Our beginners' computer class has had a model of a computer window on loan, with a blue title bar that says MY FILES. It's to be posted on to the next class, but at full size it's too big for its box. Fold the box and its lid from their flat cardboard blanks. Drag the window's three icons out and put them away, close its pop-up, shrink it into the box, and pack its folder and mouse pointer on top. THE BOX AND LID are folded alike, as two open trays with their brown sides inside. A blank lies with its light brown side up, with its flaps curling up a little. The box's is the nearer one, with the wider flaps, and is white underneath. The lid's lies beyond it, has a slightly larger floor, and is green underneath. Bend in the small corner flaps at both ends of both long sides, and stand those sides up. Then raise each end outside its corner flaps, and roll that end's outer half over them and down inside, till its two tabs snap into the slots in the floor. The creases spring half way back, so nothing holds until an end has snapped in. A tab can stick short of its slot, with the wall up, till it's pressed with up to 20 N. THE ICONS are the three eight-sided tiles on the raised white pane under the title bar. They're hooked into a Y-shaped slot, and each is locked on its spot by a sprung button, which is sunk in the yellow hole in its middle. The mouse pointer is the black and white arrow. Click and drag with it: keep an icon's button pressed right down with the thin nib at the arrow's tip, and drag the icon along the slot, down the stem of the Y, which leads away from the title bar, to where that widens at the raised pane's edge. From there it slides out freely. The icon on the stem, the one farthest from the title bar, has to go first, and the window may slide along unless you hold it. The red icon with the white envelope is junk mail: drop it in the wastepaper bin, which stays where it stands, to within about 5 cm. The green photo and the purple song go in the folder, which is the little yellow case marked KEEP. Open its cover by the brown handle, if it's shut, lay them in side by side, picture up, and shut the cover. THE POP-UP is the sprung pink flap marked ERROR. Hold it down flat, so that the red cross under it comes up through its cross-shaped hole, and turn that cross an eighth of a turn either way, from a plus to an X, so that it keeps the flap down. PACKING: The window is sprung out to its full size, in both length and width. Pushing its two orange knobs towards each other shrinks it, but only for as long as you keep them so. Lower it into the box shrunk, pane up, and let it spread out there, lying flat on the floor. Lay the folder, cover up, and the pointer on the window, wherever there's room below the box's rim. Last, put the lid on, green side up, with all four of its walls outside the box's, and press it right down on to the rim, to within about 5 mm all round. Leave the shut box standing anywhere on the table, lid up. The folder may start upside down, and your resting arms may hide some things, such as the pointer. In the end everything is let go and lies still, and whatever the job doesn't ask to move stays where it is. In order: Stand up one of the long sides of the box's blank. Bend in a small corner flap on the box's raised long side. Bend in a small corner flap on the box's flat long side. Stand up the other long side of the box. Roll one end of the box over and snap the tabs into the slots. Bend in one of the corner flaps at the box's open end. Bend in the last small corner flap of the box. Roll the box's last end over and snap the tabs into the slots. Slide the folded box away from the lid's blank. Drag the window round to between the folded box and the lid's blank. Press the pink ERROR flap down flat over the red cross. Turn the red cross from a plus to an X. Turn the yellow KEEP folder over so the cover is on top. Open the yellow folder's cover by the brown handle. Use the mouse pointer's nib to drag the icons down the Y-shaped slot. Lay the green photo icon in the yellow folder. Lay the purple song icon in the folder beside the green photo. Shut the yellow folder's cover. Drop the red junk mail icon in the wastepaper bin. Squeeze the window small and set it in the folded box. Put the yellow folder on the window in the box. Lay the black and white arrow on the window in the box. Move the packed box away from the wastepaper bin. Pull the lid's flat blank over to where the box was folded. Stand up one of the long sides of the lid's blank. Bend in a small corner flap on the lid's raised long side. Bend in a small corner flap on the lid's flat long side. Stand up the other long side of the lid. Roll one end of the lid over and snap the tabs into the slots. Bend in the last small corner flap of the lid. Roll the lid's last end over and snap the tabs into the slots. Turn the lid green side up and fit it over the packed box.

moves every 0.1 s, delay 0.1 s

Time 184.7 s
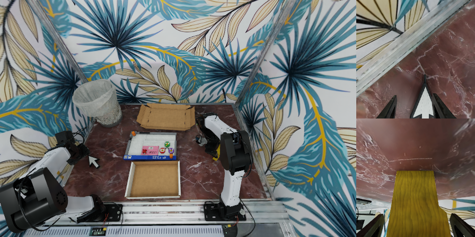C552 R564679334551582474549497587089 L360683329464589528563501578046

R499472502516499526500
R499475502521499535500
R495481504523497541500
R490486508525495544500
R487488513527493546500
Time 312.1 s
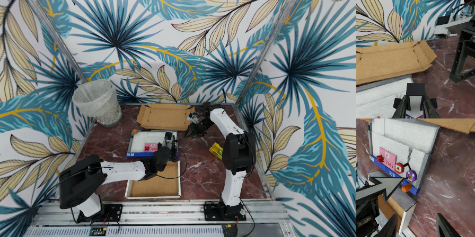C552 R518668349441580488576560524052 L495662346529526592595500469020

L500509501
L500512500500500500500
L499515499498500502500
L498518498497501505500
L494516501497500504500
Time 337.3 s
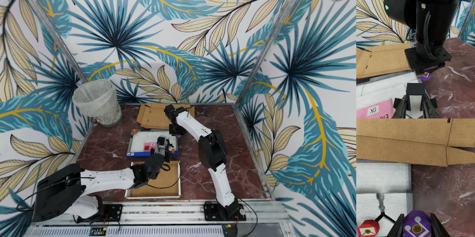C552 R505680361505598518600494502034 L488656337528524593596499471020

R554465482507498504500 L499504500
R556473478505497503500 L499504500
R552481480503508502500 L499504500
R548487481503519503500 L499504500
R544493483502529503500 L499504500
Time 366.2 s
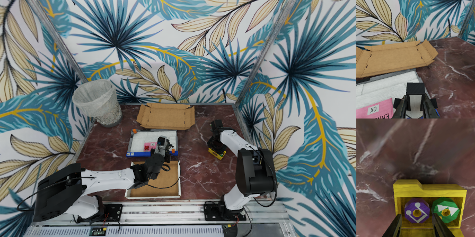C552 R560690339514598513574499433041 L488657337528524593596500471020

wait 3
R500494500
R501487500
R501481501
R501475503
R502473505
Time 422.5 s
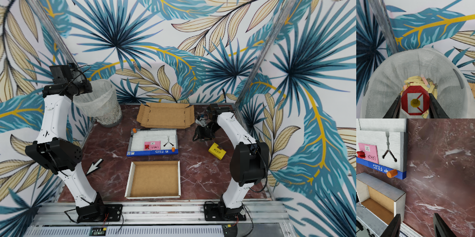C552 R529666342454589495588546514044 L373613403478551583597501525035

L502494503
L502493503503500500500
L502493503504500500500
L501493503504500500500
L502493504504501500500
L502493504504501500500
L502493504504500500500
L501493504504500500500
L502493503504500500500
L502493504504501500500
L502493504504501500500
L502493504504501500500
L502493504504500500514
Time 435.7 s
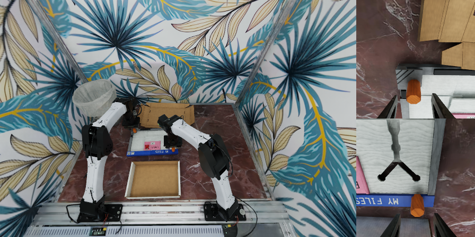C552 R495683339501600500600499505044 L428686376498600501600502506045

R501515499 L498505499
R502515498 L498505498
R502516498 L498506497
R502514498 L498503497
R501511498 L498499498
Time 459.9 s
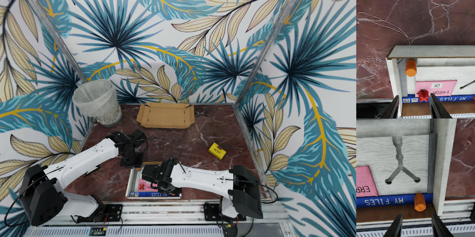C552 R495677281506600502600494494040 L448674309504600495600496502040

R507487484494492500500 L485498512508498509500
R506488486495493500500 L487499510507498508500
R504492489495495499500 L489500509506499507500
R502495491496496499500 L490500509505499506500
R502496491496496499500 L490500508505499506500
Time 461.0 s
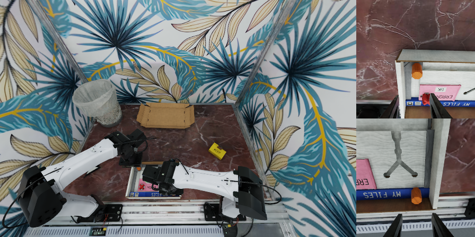C552 R497674280506600501600494498040 L446673310500600499600500503040

R501497492496496500500 L493500506504500504500
R501497493496497500500 L493500506504500504500
R501498495497498500500 L493500506504500504500
R500498497 L493500506503500504500
R500499498 L493501506503500504500
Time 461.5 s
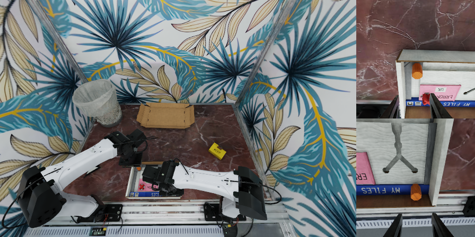C552 R497674278506600498600494501040 L446673310500600499600500503040

L493501506503500504500
L494500506503500504500
L494500506503500504500
L494501506503500504500
L494501506503500504500
L494501505503500504500
R511496510501496500500 L481494505503503504500
R522493520501492501500 L468487504503507504500
R532491528501489501500 L458482502503510503500
R530496522500492499500 L467486500502510504500
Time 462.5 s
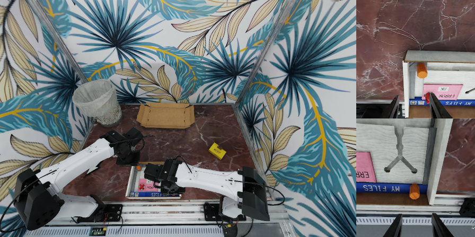C552 R499671281503600498600497505040 L442671311501600501600499503040

R532501520500489496500 L467488497500512504500
R533503521500487496500 L465489497499514504500
R539501527500486496500 L458484498500514503500
R531501520500489497500 L469486499501512503500
R530500520500487497500 L470491502501514503500
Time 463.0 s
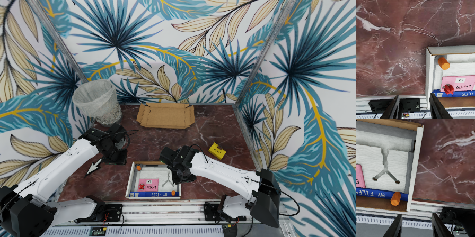C552 R510668291502600499599499514040 L428665311501600502600499496040

R532501521500486497500 L467497505500516503500
R539499527500485497500 L458500509500516503500
R530500519500488497500 L469499507501514503500
R529500518500486497500 L470502508501516503505
R529499521500485497500 L467504510501517503505
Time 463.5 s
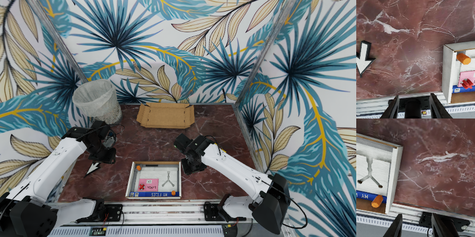C552 R521665300502600499596499527040 L416663312501600501599499486041

R535496528500486499500 L458506513501516503500
R526496521501488499500 L469506512501514503500
R524494522501486500500 L470507514501516503500
R525494524501485500500 L467508517501517503500
R532492530501485500500 L458508519501517503500
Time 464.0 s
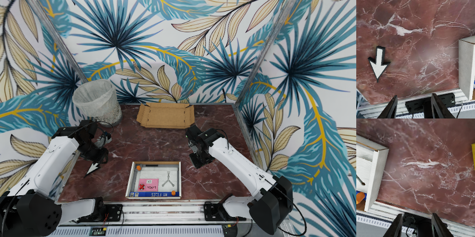C552 R531663308502600500592498539040 L405664314501600501597499474045

R523496522500488500500 L468506517501514503500
R522499521498486499500 L468506516502516503507
R525501523497485499500 L464506516502516503507
R531499530498485500500 L456508518501516503500
R534505531498485500521 L463513516501514503500
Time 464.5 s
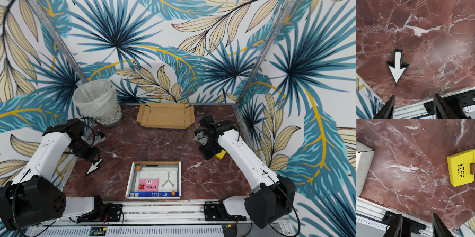C552 R543659318502600502586498551040 L392666318502600501593499463051

R534512528498484500521 L475517514501513503500
R534518527497483500512 L483520510501511503500
R522516521499487500500 L488518507500508503500
R522515524500487501520 L491522503499505502500
R525515526501487501520 L493525502499504502500
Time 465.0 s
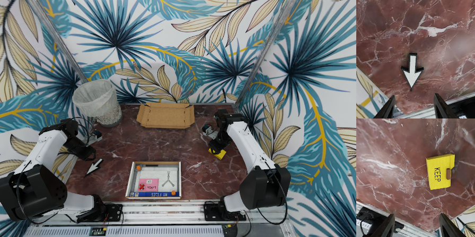C552 R556661327502600500578498563065 L384670321501600503589501454051

R533518531500486501511 L493529501499503502500
R525516525500490501500 L493523502499502502500
R519522521500490501508 L493526504
R515526518500491501508 L493531504
R512525514500493501500 L494528502
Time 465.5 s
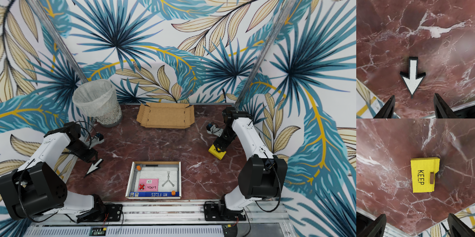C552 R565665335502600501569497572086 L384677321501600503588501453051

R509530509499497501500 L494520502
R504533504 L493510504
R502535501 L494508502
R502529502 L495508499498502502500
R502526502 L496506497497501501500
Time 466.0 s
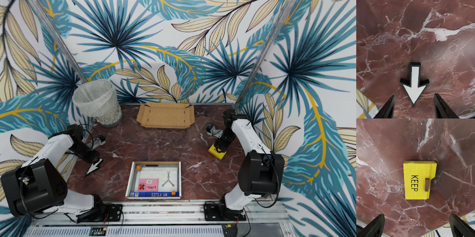C552 R567672338503600502566496575088 L384682322500600504588501453051

R502525502 L497504497
R502526499497501502500 L497503497
R502526499497501502500 L497502497
R502525499497501502500 L497502497
R502524498497501502500 L497502497
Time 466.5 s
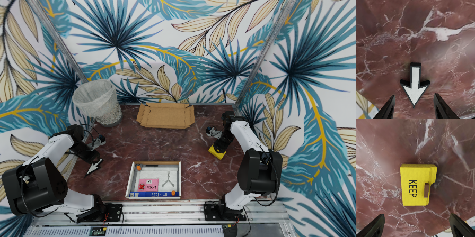C552 R567676339503600504565496576088 L383683322500600503588501452051

R502524498497501502500 L498502498
R502522497497502502500 L498502497
R502519497497502502500 L498502497
R501517497496502502500 L498502497
R501516497496502502500 L498502497
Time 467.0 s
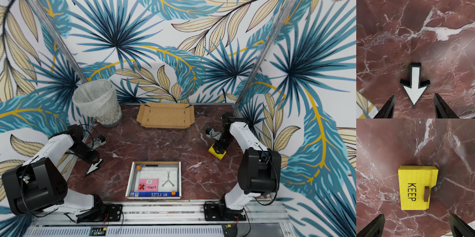C552 R567678339503600504565495576088 L383683322500600503588501452051

R502516496496502502500 L498502497
R501515496496502502500 L498502498
R501515496497502502500 L499501498
R501515496497502502500
R502515496496502502500
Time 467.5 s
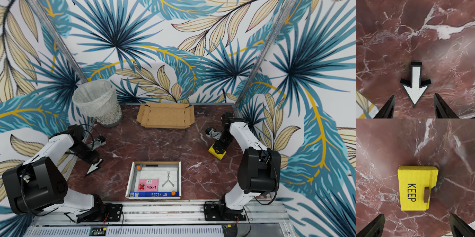C552 R567679339503600504565495576088 L383684322500600502588501452051

R501514496496502502500
R501514496496502502500
R502514496496502502500
R501514496496502502500
R501514496496502502500
R501514496496502502500
R501514496496502502500
R502514496496502502500
R501513496497502502500
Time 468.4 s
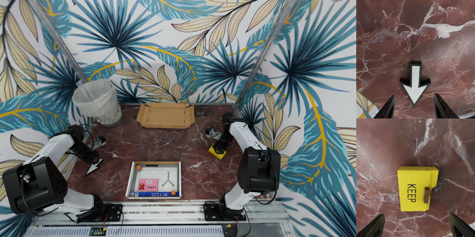C552 R567680339502600503565496576088 L383684321500600501588501452051

R501509497
R499505498
R500504499
R500504498
R500504498
R500504498
R500504498
R500504498
R500503498
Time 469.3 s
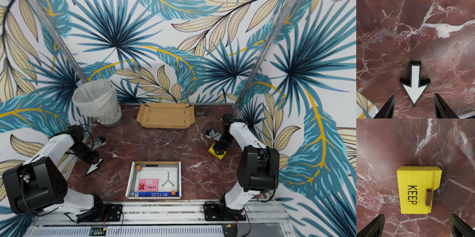C552 R568682338501600502566498575088 L383684321500600501588501452051

R500502499
R500502500
hold
R500509500
R500517500
R501524501
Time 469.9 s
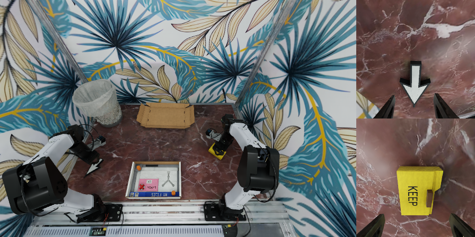C552 R568683338501600501566498575088 L383684322500600501588501452051

R501526502
R501522505
R501517505
R501515506
R501515504
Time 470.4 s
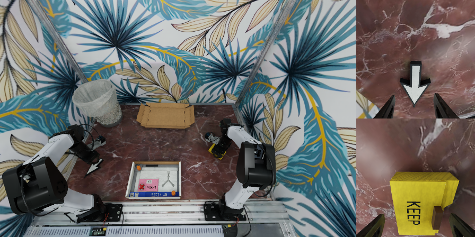C552 R568692338501600500566499575088 L383683322500600501588501452051

R500511503
R500506502
R500502503501499500494
R500501502500499500494
R500501501500499500488
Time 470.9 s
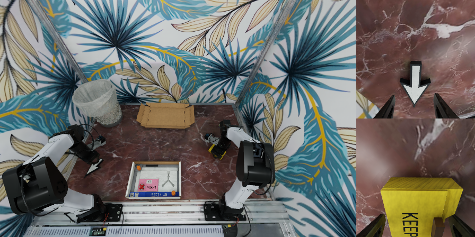C552 R568695338501600501566499575084 L383683322500600501588501452051

R500501500500499500490
R500501500499499500494
hold
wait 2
R500501500500499500494
R500500500500500500494
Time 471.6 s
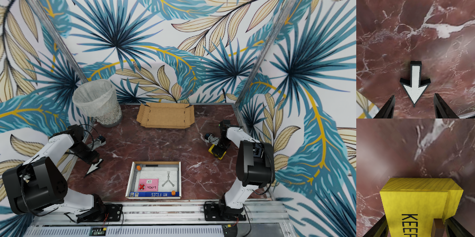C552 R568695338501600501566499575072 L383683322500600501588501452051

R500500500500500500488
R500500500500500500488
R500500500500500500493
hold
hold
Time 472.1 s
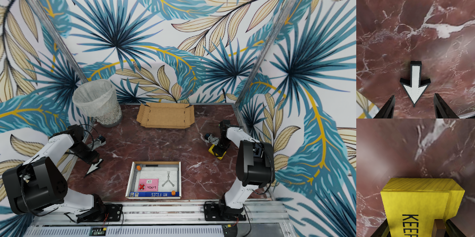C552 R568695338501600501566499575060 L383683322500600501588501452051

hold
R500500501500500500504
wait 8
R500486500
R500473500
R500460500
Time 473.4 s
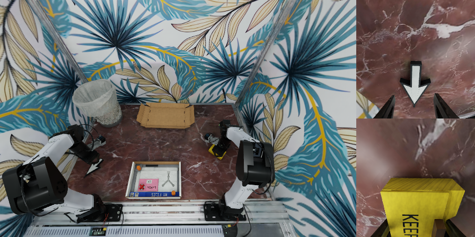C552 R568694338501600500566500575060 L383683322500600501588501452051

R500452501
R500447499
R500444496
R499456494
R499471493
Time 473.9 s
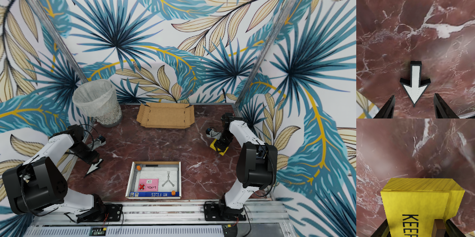C552 R568681340501600500566500575060 L383683322500600501588501452051

R499483492
R499486495
R500487498503500499500
R500487499504500499500
R500487500504500499500
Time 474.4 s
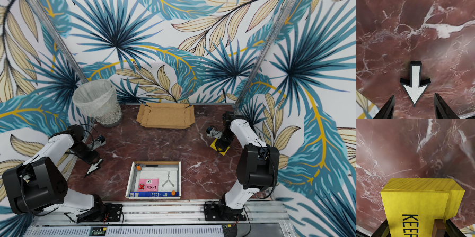C552 R568678338500600497566502575060 L383683322500600501588501452051

R500487500504500499500
R500487500504500499500
R500487500504500499500
R500487500504500499500
R500487500504500499500
R500490500503500499500
R501495501
hold
R501499502
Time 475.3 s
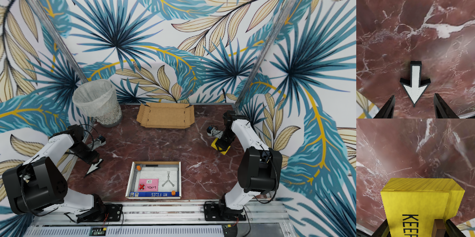C552 R568675338501600500566499575060 L383683322500600501588501452051

R501499502
R501499502
R501499502
R501499502
R501499502
R501499502
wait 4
R486497495500504500500
R472494490500509501500
R460491485500512501500
R467493484499512501500
